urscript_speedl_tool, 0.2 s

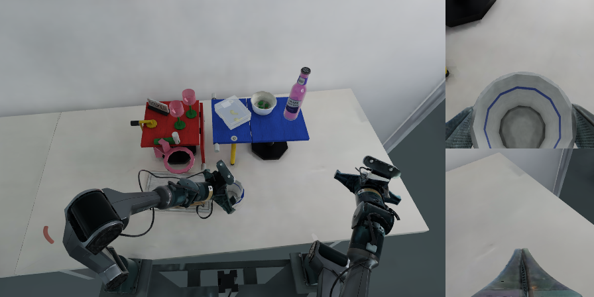R 414 664 338, 41 55 73, 88 -2 -48, 0. L 36 817 363, 60 72 36, 50 1 -86, 79. Camera 916, 1 84 54, 100 -1 0

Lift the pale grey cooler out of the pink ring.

speedl(in_tool([0.000, 0.000, 0.000, 0.00, 0.00, 0.00]), a=5) # right
rq_move(255) # right
speedl(in_tool([-0.023, 0.002, 0.019, -0.01, 0.00, 0.01]), a=5) # left
rq_move(86) # left
